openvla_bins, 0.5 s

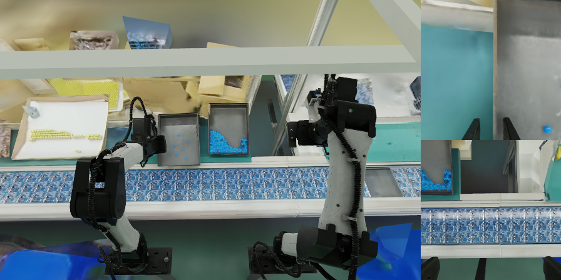R 277 -6 709, 1 15 99, 100 -1 -1, 94. L -207 15 990, 12 -6 99, 99 -12 -12, 22. Camera 866, -1 -57 -82

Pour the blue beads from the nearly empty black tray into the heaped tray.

128 128 128 128 128 128 255 129 123 118 131 130 130 0
